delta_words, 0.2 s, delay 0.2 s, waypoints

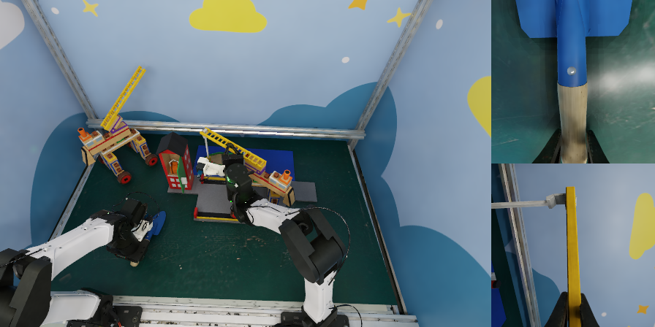R -30 655 591, -14 -3 99, 0 -100 -3, 10. L -327 884 306, 0 100 1, 96 0 -27, 24. Camera 901, 3 78 62, 100 -3 0

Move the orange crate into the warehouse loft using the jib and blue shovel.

R tipleft 1 close 1 L right 0 tipaway 0 close 24
